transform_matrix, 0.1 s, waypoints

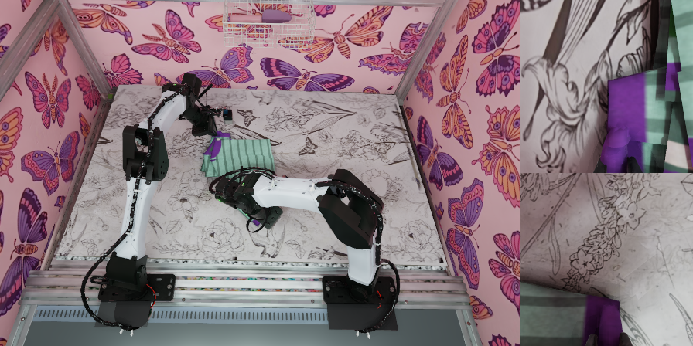R 209 -54 48, 29 -26 -92, -65 -76 1, 11. L 532 135 23, 13 -44 -89, -99 -2 -13, 11. Camera -183 -13 926, 52 -1 -86, 1 -100 2
right matrix: 0.700 -0.655 0.286 0.209 -0.600 -0.756 -0.262 -0.054 0.387 0.012 -0.922 0.048; gripper: 0.011
left matrix: -0.041 -0.991 0.129 0.532 -0.897 -0.021 -0.442 0.135 0.441 -0.134 -0.887 0.023; gripper: 0.011

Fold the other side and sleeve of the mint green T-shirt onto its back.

right matrix: 0.694 -0.660 0.289 0.207 -0.605 -0.751 -0.263 -0.075 0.390 0.007 -0.921 0.059; gripper: 0.000
left matrix: 0.073 -0.980 0.187 0.522 -0.890 -0.148 -0.431 0.140 0.450 -0.135 -0.883 0.025; gripper: 0.000
